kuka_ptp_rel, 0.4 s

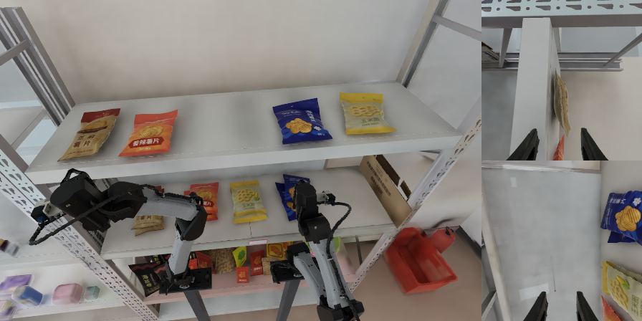R joints 9 21 47 -43 21 96, 197 -260 319, 93 -22 -28, -27 6 -96, 31. L joints 115 68 112 -56 79 -80, 86 441 571, 82 57 -4, 2 4 100, 45. Camera -421 8 1068, 72 -4 -69, -9 -100 -3

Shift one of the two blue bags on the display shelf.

R: PTP_REL {A1 1.42, A2 1.75, A3 -9.87, A4 10.44, A5 3.04, A6 1.05}
R: GRIP(30.0)
L: GRIP(45.0)
